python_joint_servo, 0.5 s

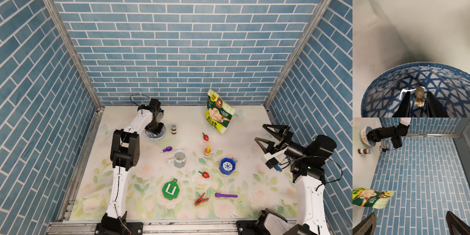R joints -31 56 44 6 -82 -99, 279 -276 333, 63 78 -2, -2 3 100, 91. L joints -14 138 119 -60 0 8, 498 176 34, 19 -5 -98, -38 -93 -2, 24. Camera -112 71 916, 63 -2 -77, -2 -100 1
right.servo_j([-0.540, 0.983, 0.763, 0.103, -1.431, -1.729])
right.gripper.move(0.091)
left.servo_j([-0.250, 2.413, 2.078, -1.041, 0.000, 0.140])
left.gripper.move(0.024)

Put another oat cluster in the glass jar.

left.servo_j([-0.253, 2.431, 2.077, -1.036, -0.001, 0.140])
left.gripper.move(0.025)
